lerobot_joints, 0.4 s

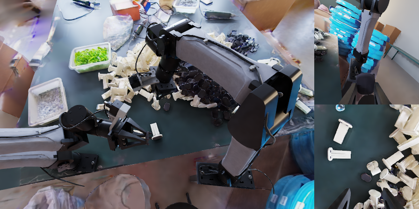R joints 40 106 102 -77 -16 -74, 259 -27 178, -8 32 -95, 91 41 6, 52. L joints -59 64 14 54 40 -28, 68 -9 213, -16 -99 3, -89 16 43, 27. Camera -44 -80 628, 48 8 -87, 8 -100 -5
{"right_j1.pos": 40.2, "right_j2.pos": 105.8, "right_j3.pos": 101.8, "right_j4.pos": -76.6, "right_j5.pos": -16.0, "right_j6.pos": -73.7, "right_grip.pos": 57, "left_j1.pos": -59.2, "left_j2.pos": 63.8, "left_j3.pos": 13.5, "left_j4.pos": 54.0, "left_j5.pos": 40.5, "left_j6.pos": -28.0, "left_grip.pos": 29}

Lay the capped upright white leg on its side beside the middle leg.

{"right_j1.pos": 47.2, "right_j2.pos": 110.9, "right_j3.pos": 103.3, "right_j4.pos": -75.8, "right_j5.pos": 3.6, "right_j6.pos": -78.6, "right_grip.pos": 56, "left_j1.pos": -59.2, "left_j2.pos": 63.8, "left_j3.pos": 13.0, "left_j4.pos": 52.8, "left_j5.pos": 40.4, "left_j6.pos": -27.8, "left_grip.pos": 24}
